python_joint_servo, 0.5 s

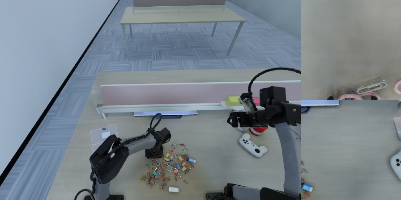R joints -13 76 98 -84 -6 -11, 272 -352 308, 48 0 -88, 0 -100 0, 93. L joints -49 111 72 -51 0 -51, 222 49 16, 0 0 -100, 3 -100 0, 38. Camera -70 63 839, 68 0 -73, -2 -100 -2
right.servo_j([-0.221, 1.334, 1.715, -1.466, -0.109, -0.195])
right.gripper.move(0.093)
left.servo_j([-0.864, 1.931, 1.257, -0.895, 0.004, -0.890])
left.gripper.move(0.038)

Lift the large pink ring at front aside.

left.servo_j([-0.861, 1.855, 1.250, -0.890, 0.007, -0.888])
left.gripper.move(0.021)
